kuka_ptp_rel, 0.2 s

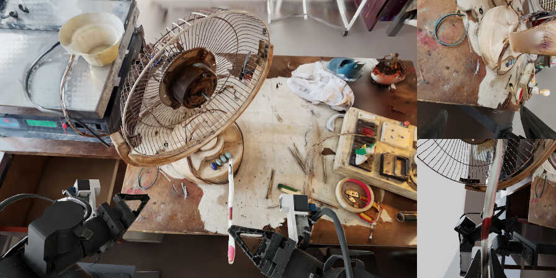R joints 73 39 16 21 11 83, 119 -29 474, 47 88 -4, 9 -9 -99, 8. L joints -30 24 24 -40 7 -74, 167 187 371, 60 -50 -63, 37 -53 77, 82. Camera 58 3 960, 44 5 -89, 5 -100 -3

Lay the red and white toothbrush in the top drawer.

R: PTP_REL {A1 2.24, A2 3.56, A3 0.13, A4 4.59, A5 2.19, A6 1.22}
R: GRIP(0.0)
L: PTP_REL {A1 -10.90, A2 -3.77, A3 -2.82, A4 12.08, A5 1.15, A6 -5.33}
L: GRIP(90.2)
